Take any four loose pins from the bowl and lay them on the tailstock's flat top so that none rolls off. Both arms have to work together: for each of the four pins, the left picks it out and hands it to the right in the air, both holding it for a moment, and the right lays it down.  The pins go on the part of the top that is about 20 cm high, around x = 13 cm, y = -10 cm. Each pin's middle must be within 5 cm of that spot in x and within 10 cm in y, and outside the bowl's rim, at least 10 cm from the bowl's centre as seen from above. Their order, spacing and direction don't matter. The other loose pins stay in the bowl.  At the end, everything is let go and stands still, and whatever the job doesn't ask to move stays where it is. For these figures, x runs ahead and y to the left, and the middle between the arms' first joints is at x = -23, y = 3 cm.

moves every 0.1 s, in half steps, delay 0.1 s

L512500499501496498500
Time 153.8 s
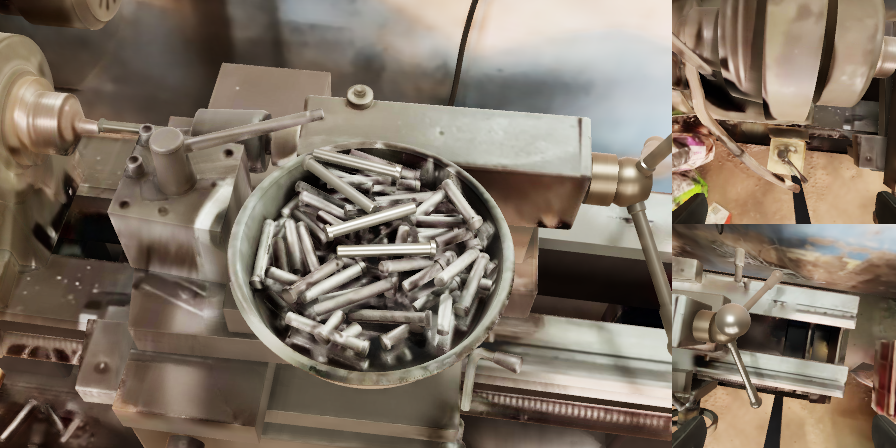C556 R575600331498590544600501501094 L400598332502589546600500497094

L523500499501492494500
L551500498501484489460
L572498498503476486460
L565494497505474487460
L562490495508468486463
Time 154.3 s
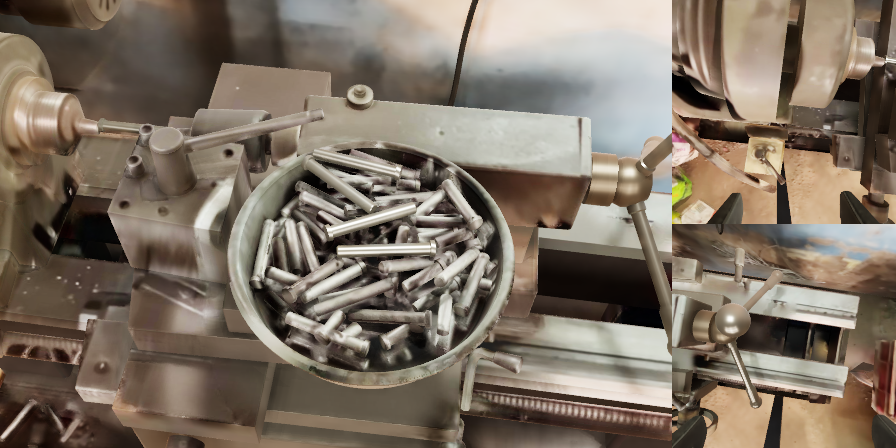C556 R575600331498590544600501501094 L412600332506590544600493500044

L564488496509466484473
L575488495509466484491
L552488496507470488500
L548490499507466488500
L555490500508464486500
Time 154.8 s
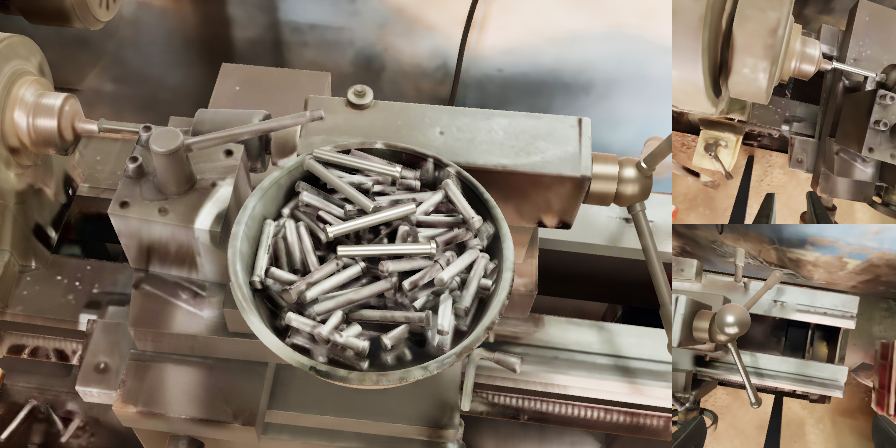C556 R575600331498590544600501501094 L425600331508589545598485511017

L572490502509466484500
L552492505507470488500
L549494510505466487500
L559492513505466487500
L577488512508466486500
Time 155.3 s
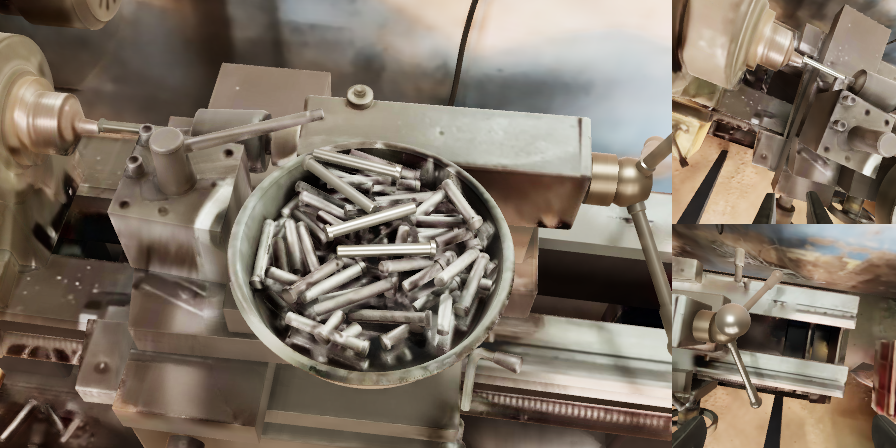C556 R575600331498590544600501501094 L439600329509588546594478525017

L557482512509472487500
L551482514509468487500
L557480512510466485500
L576482511511466483500
L558486511508472489500
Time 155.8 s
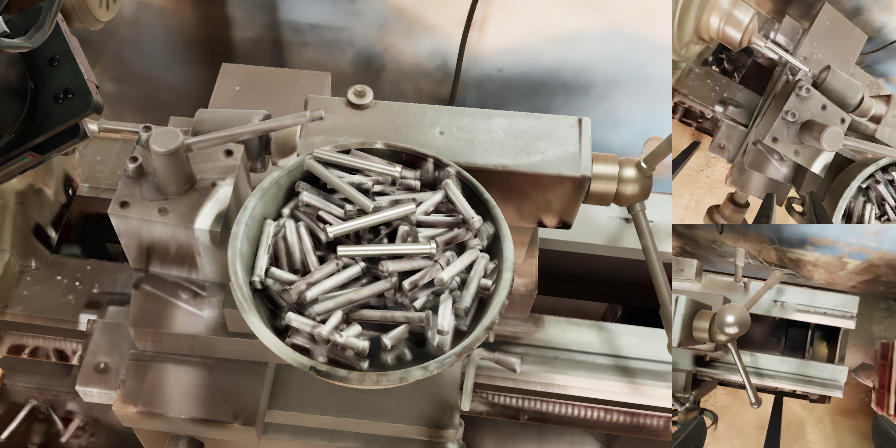C556 R575600331498590544600501501094 L454600329510587548588470536017

L554486513509470487500
L559482513510468485500
L574482510510468485500
L557486508508474489500
L554490509506472489500
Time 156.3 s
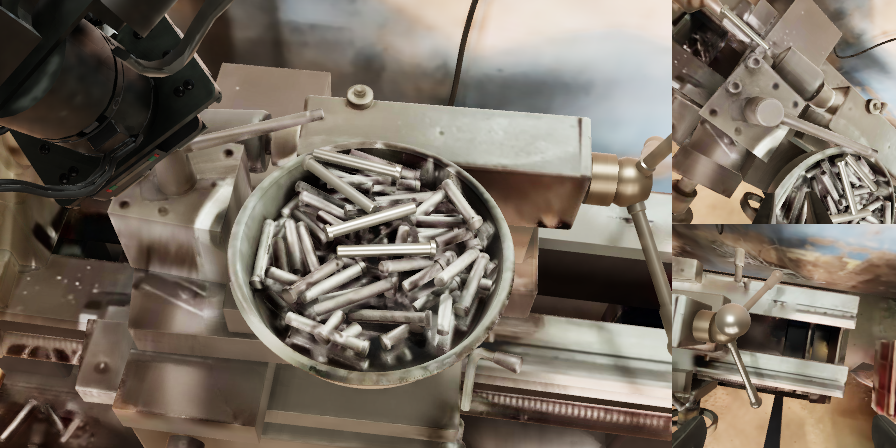C556 R575600331498590544600501501094 L472600329512585551579461547017

L555490507507470488500
L570488506507470488500
L547496501504474493500
L535504503502474496500
L523508503503474499500
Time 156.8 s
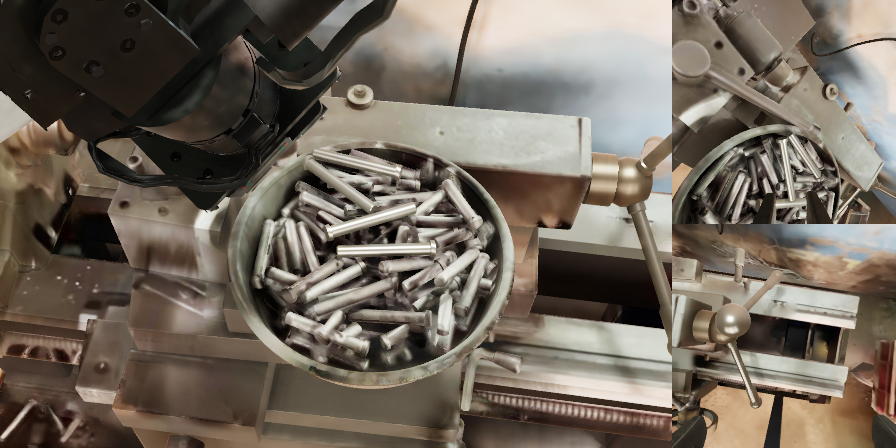C556 R575600331498590544600501501094 L485600330514583554569453555017

L526506503502476501500
L522510501501480503500
L509508500502484505500
L498510499501486507500
L496510500501488510500
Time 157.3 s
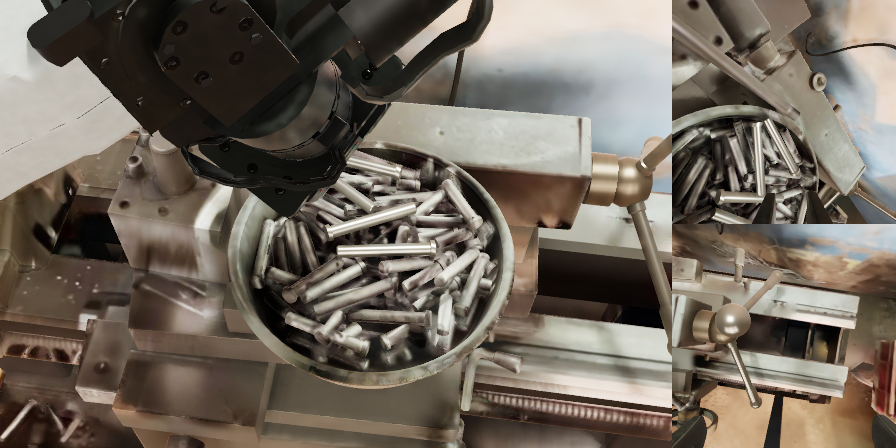C556 R575600331498590544600501501094 L493601331513583555560449562017

L497510501501490512500
L497514501501492512500
L491512500501494512500
L488514498500496513500
L488516501499496515500
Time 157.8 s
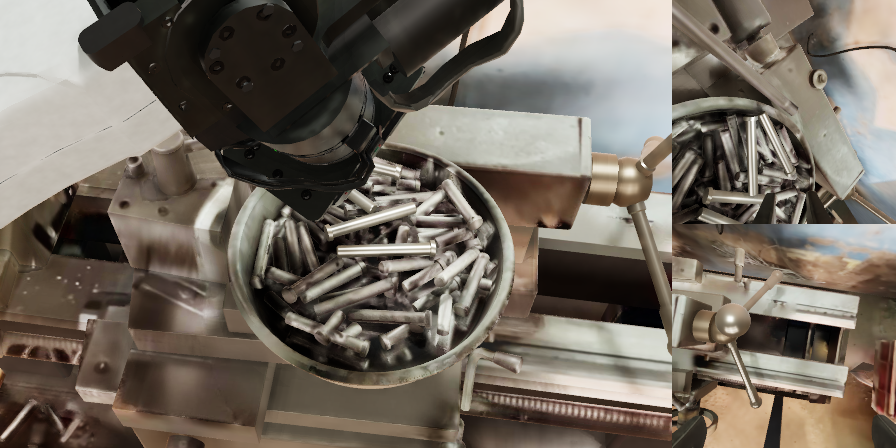C556 R575600331498590544600501501094 L496603331512583555557449564017

L488518501500496516500
L488514501501496514500
L486508497502498513500
L484506496502498513500
L483506498501498512500
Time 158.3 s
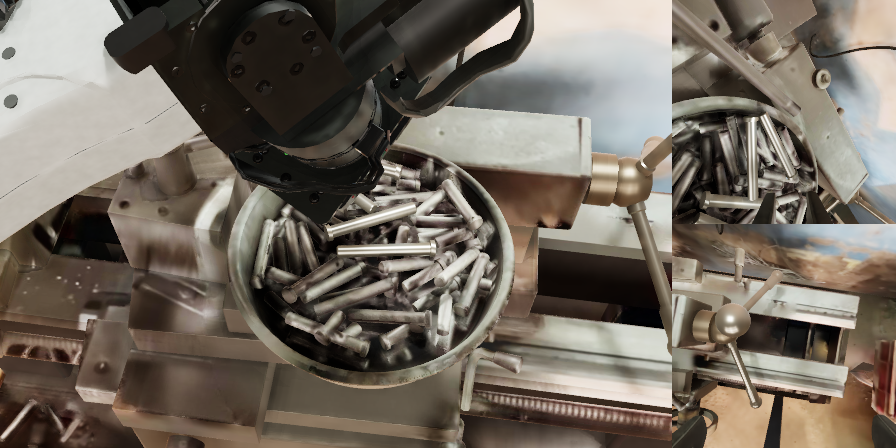C556 R575600331498590544600501501094 L496604332510583554558451565017

L481506497500498513500
L481506497500498513500
L483506498501496512500
L483504498501496512500
L483504498501498512500
L483504498501498512500
L485504499501498512500
L485504499501498512500
L485504499501498512500
L485504499501498512500
L485504499501498512500
L485504499501498512500
L485504499501498510500
L489504499502498508500
L492502498
L495502497
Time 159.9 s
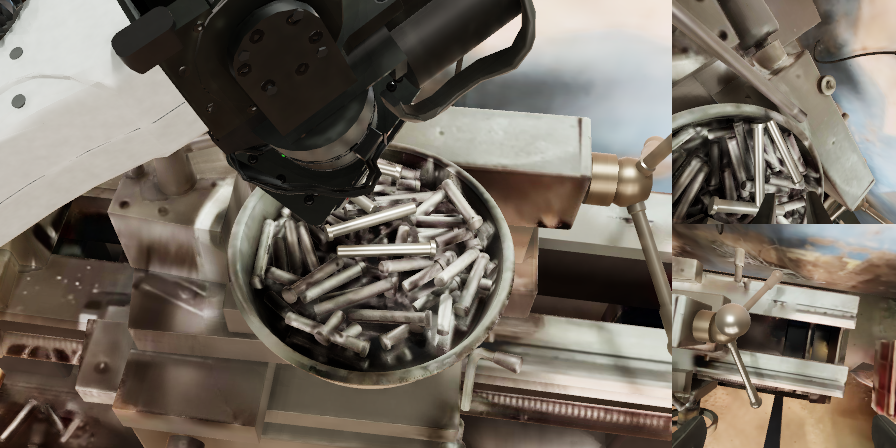C556 R575600331498590544600501501094 L495604332507583555559452565017

L496502498
L496504498
L496504498
L496504498
L496504498
L492506498497500505500
L488510498496502507500
L487514500494502511500
L487518502492502511500
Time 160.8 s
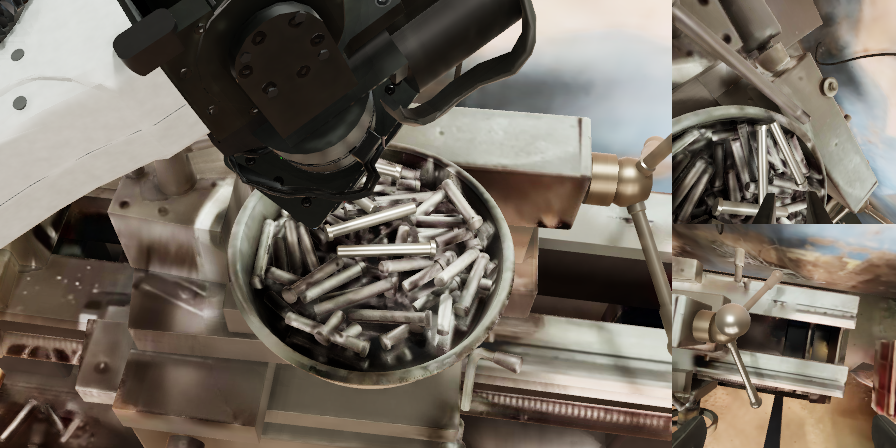C556 R575600331498590544600501501094 L494605331506584555560453565017

L488522501492504511500
L488522501492504511500
L486522501490506510500
L484524500489506512500
L490530501489504512500
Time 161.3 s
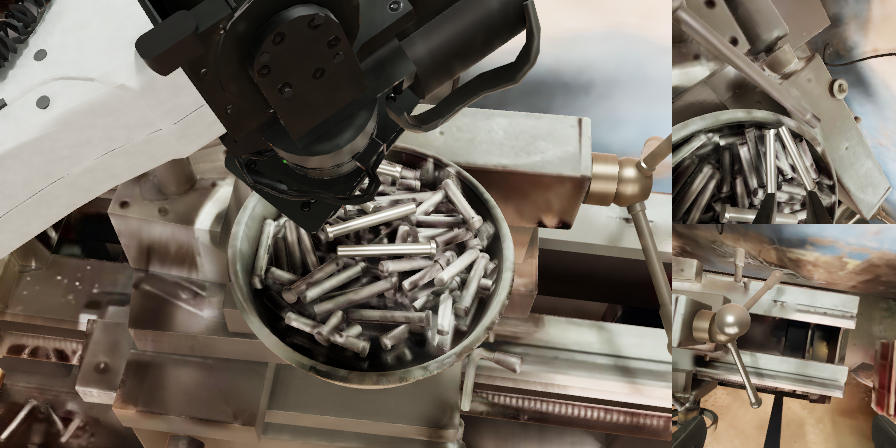C556 R575600331498590544600501501094 L494607332502585553562457566017

L496532500489504512500
L498530499490504510500
L498524499492504507500
L498518499493504505500
L498518499493504505500
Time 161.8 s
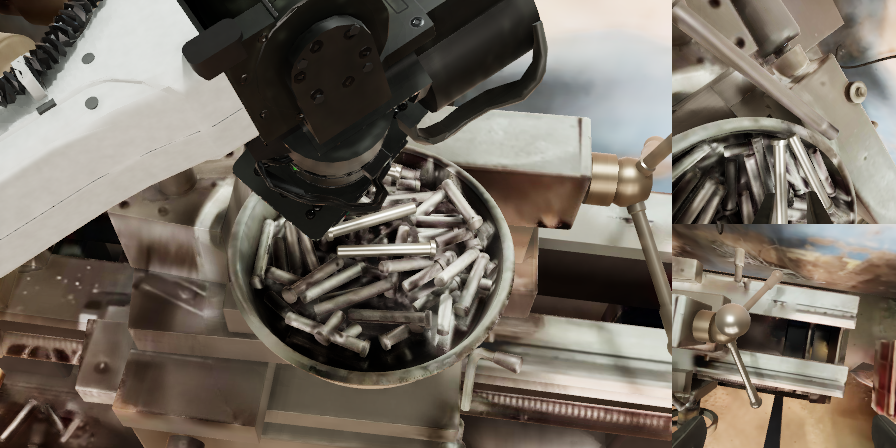C556 R575600331498590544600501501094 L493611332498586550564463567017

L500524500492504507500
L500528500492504507500
L500524500492504507500
L498522499493504505500
L500524500491504504500
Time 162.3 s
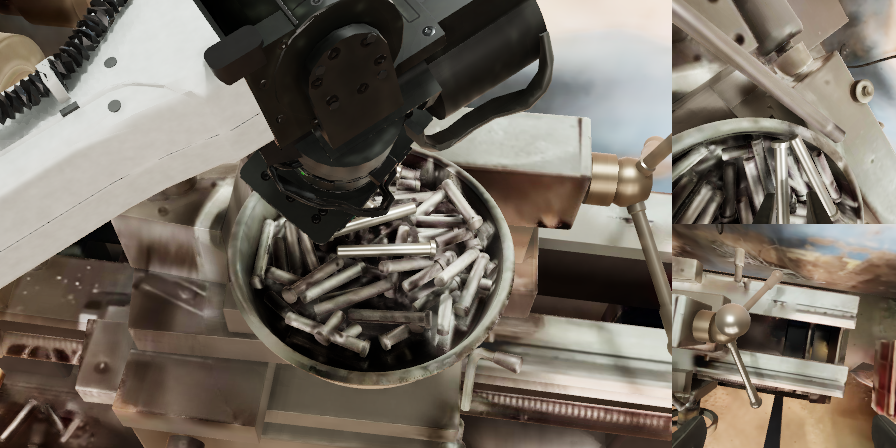C556 R575600331498590544600501501094 L494613332496587550565465567017

L500526500490504506500
L500528500490502506500
L500530500490502506500
L500526500490502506500
L498522499491502504500
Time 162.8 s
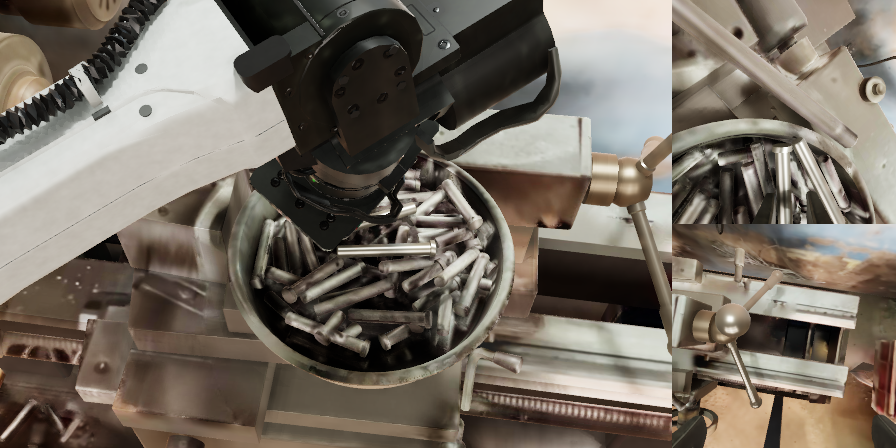C556 R575600331498590544600501501094 L495616333494587548566467567017

L498524499491502504500
L498522499491502504500
L498524499490502506500
L498528499490502506500
L498528499490502506500
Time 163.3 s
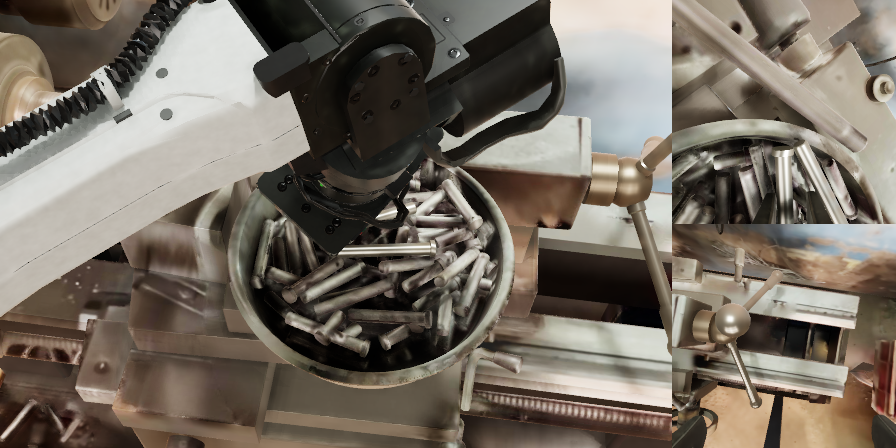C556 R575600331498590544600501501094 L495618333493588548567469568017

L498528499490502506500
L498528499490502506500
L500500500500500500500
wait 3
R497500501501500503500
R495500502501502507500
R486500501501504514500 L499502502500500500488
R476498503501506523500 L500502500500500500488
R462498502501510532462 L498502499499500502490
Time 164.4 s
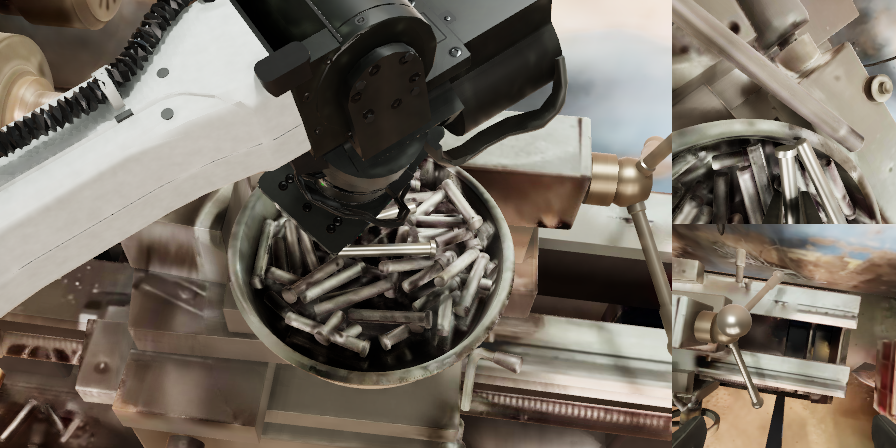C556 R575600331497590544600503500094 L495618333493587548567468568009

R452498504501510537462 L496504498499500502492
R441498504501512541480 L495498497499500502493
R431498506500512543500 L493494496497500501493
R417496507501510544500 L488480496
R408490510504510543500 L484468496497502501493
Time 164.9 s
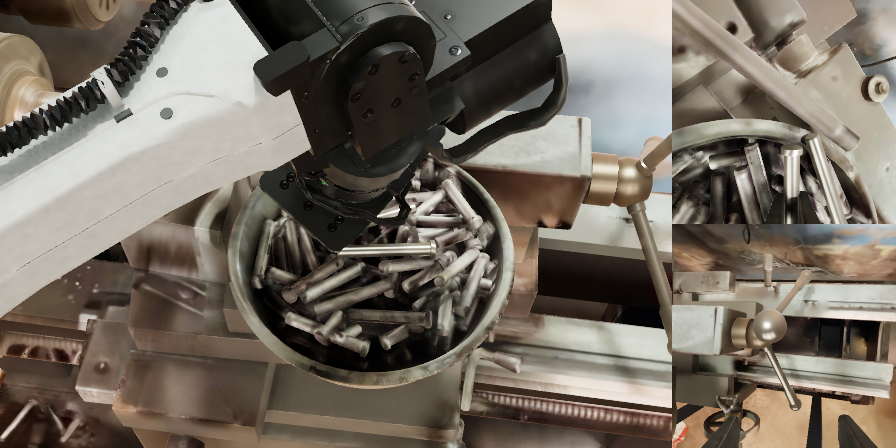C556 R566600332482588544597524492056 L495617333493587548566468567007

R402486509507512542500 L482464495499512497493
R399478509509514543500 L479468493498522495493
R398474509509516543500 L482472491499536488493
R400474512509516543500 L495454493504544471493
R401476515508516545500 L510440494508552459493
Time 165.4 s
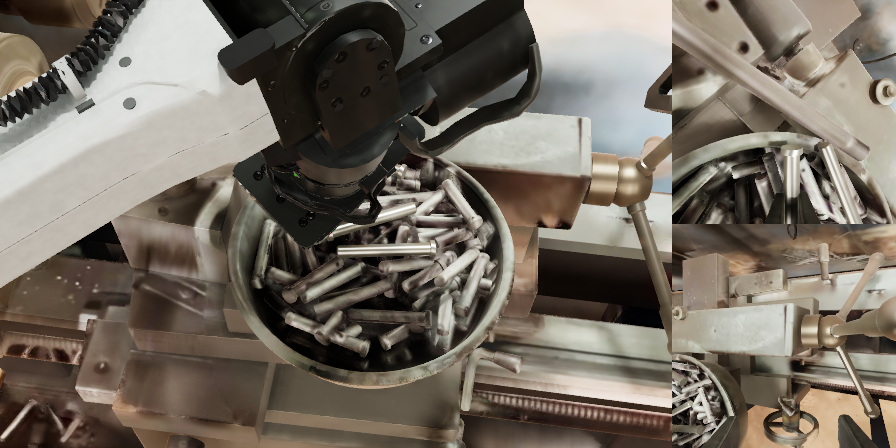C556 R547601333466583545589544486056 L490616332496589546574471561007

R401476515508518545500 L526440498509556455493
R400472517508518545500 L536446501509558455493
R402468518510518544500 L541452499509560455493
R405466519510518544500 L541452495510562456493
R409466521510518544500 L541444492511564454493
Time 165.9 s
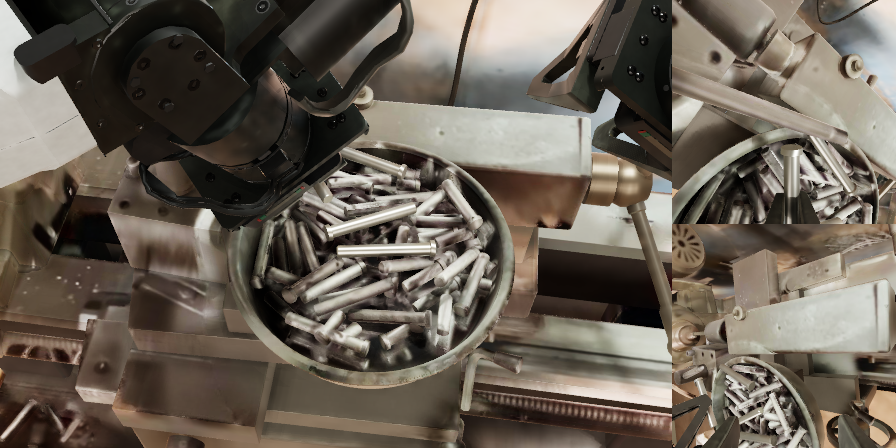C556 R530601334454575548577561480056 L490612332522587544581458542007

R415464522510518540500 L541436491515564451493
R421462524512518536500 L542432489515564451493
R431462522513516527500 L542434486515566451493
R440466522512514520500 L541432483516566449493
R449470523511512513500 L537434481516566449493
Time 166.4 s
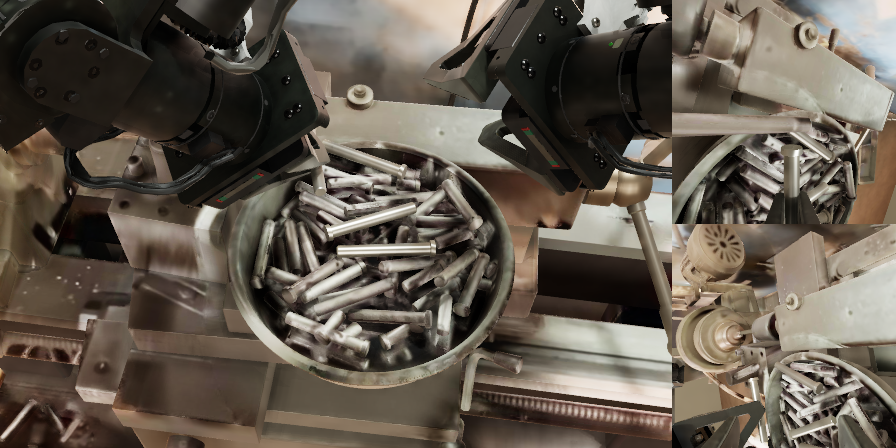C556 R513599335443564551563574477056 L491610332549581533581444518007

R454480523509510509500 L535432481517568448493
R458488523506508506500 L534430480518564450493
R463486523509506505500 L531432476518560453493
R473480520511506506500 L529436475517548459493
R476478519511506506500 L527444476516538466493
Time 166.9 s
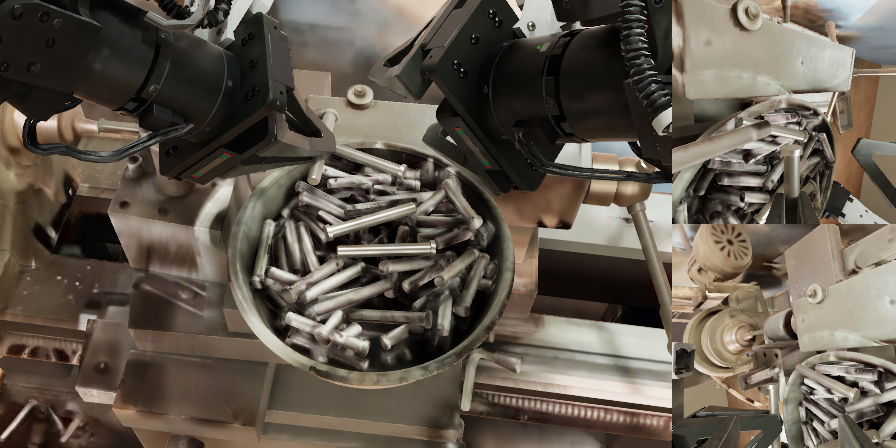C556 R505601337443564552561575475056 L493607332569570517572430496007

R477480517511506506500 L522450480516530470493
R475486516509504505500 L518454483514524474493
R478488515509504505500 L514456487513518475493
R480490516509504505500 L513454489514516478493
R481492515509502505500 L512456491513514480493
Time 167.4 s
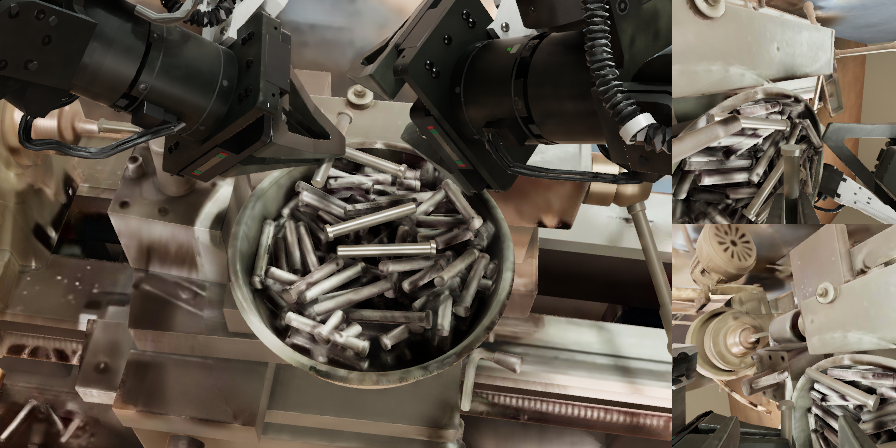C556 R502601338444563554560576475056 L494606331574566511567427489007

R483494514507502504500 L512454491513514480493
R485498510505502503500 L512454491513514480493
R488498509505502503500 L512454491511512479493
R491498509505502503500 L512454491511512479493
R493498510506502501500 L512456491511512479493
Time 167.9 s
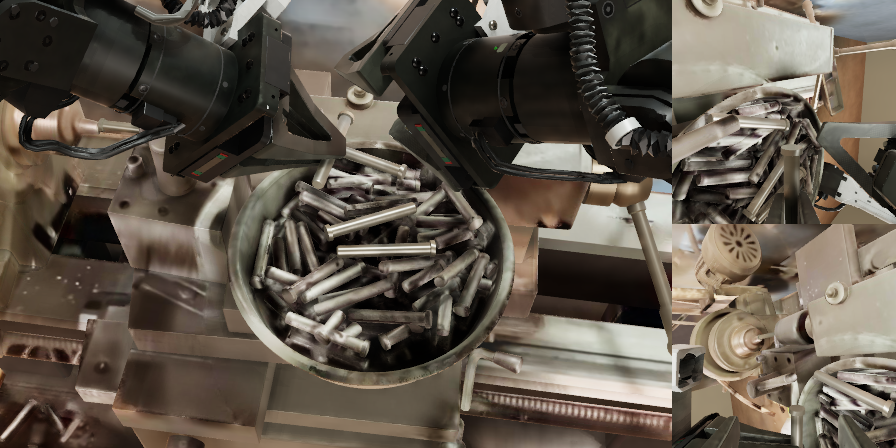C556 R500601338443561555559577476056 L495606331574566511567427488007

R493496508 L512456491511512479493
R493494508 L512456491511512479493
R492494507 L511456492511512479493
R492496507 L511456492513512480493
R492496507 L509458491512510482493
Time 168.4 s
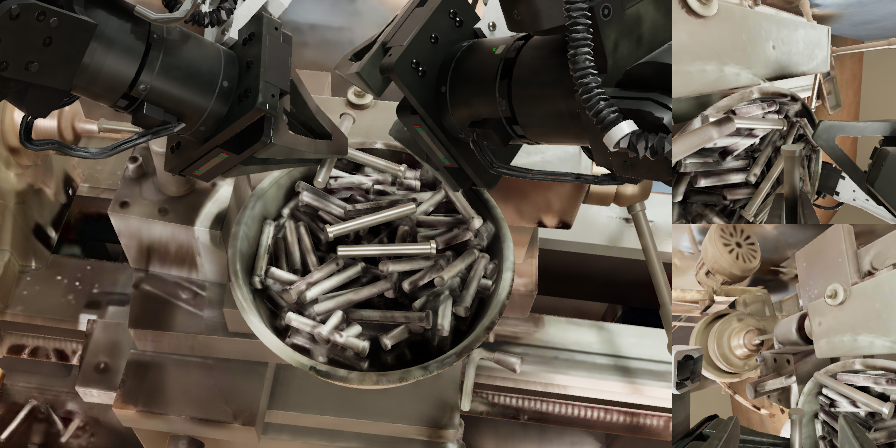C556 R500601338443561555559577476056 L495606331575565510566426487007

R493496508 L507460490511510483493
R493496508 L507460490511510483493
R493496508 L508460489511510483493
R493496508 L507460490510510485493
R493496508 L507460490510508485493
R494496506 L507460490510508485493
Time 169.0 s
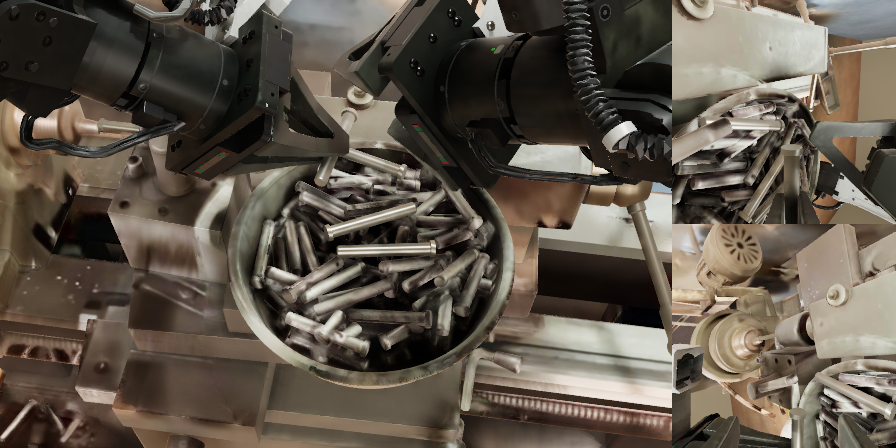C556 R500601339443561555559577476056 L495605331576564510565425487007

R495498504 L507460490510508485493
L507460490510508485493
L507460490510508485493
L507464492510508485493
L506476494506506489493
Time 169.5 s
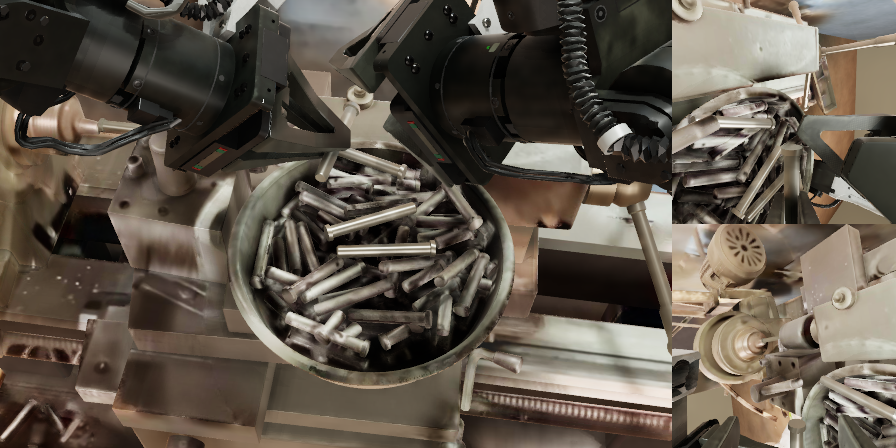C556 R499600339443560557559578477056 L496602330579561511561423483007

L504490497503504495493
hold
hold
hold
hold
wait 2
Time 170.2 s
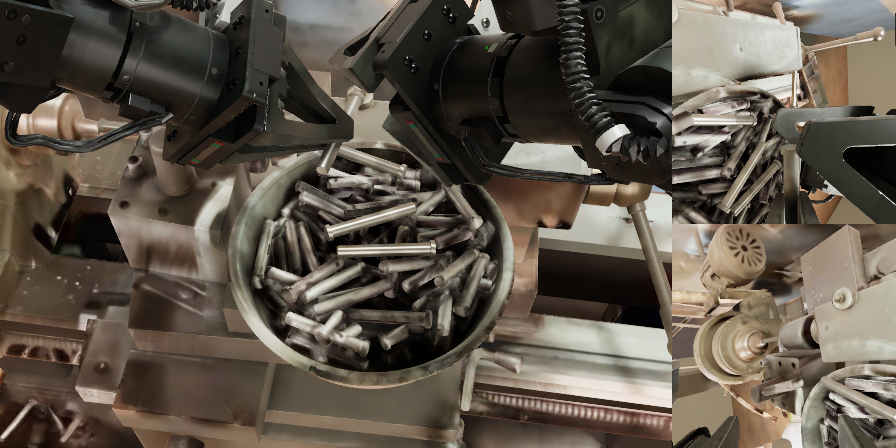C556 R499600339443560557559578477056 L496600329580559510559422481007

L501504503
L501504503
L500504500
R499502497 L500504500
R497502494 L500504500
R494502490 L500504500
R493500487 L500504500
R494496490 L500504500
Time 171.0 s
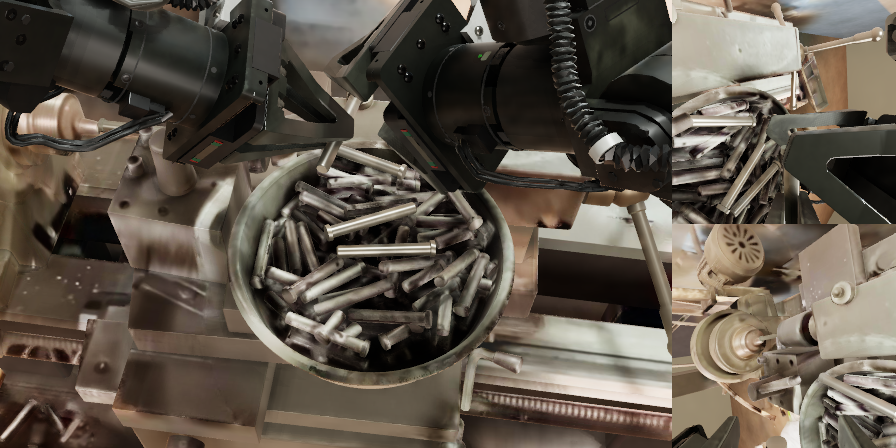C556 R498602338443560556559577477056 L496600329581558510559422481007

R498494492
R499490493
R499490493
R500490491
R500490491
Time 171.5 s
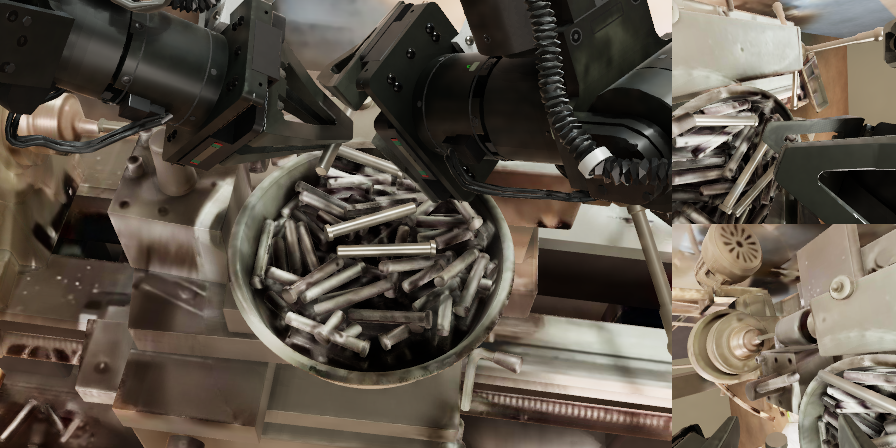C556 R497602338444561557560577476056 L496600329580559510559422481007

R500490491
R500490491
R500490491
R500490491
R500490491
R500492491
R501494494
hold
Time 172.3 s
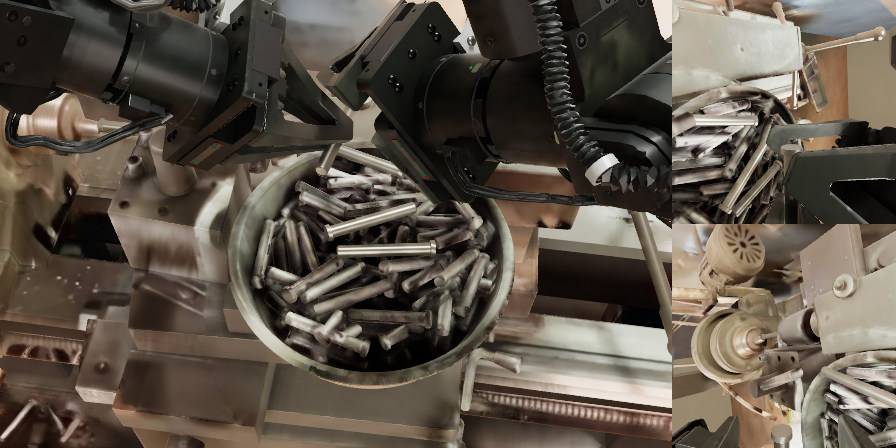C556 R497601337444560557559577477056 L496600329580559510559422481007

hold
hold
R502502501497500501460
R503502504498500499460
R503502504498500499463
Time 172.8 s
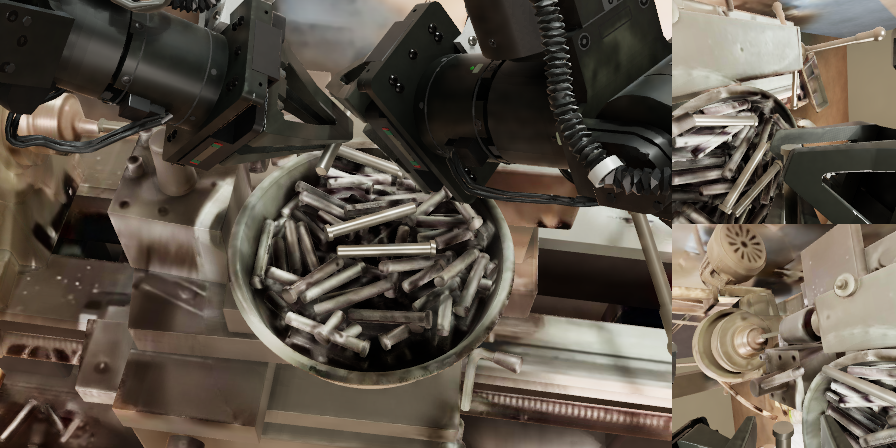C556 R497601337444559557559578477027 L496600329580559510559422481007

R502502505498500499483
R504506505496500498489
R504506505496500498490
R504506505496500498490
R504506502
R504506502
R504506502
R504506502
R504506502
R502506501 L499500502
R502506501
R502506501 L499500502500500500514
R500504500 L499500502500500500512
R500504500 L499500502500500500509
